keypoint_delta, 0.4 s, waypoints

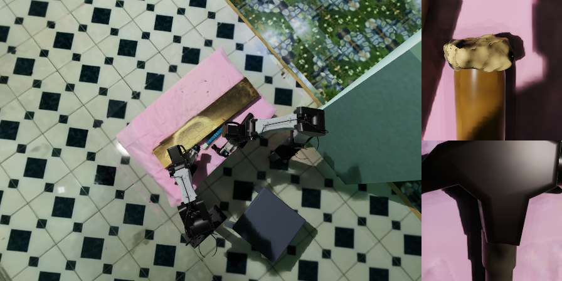R 104 1398 285, -29 96 0, -75 -22 62, 29. L -104 1401 160, 10 98 18, 85 1 -53, 37. Camera 1420, 0 98 20, 100 0 0

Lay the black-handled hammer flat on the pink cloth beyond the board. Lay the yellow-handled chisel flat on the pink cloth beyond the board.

R499502500475493519519506483 L500500502461500521524500482
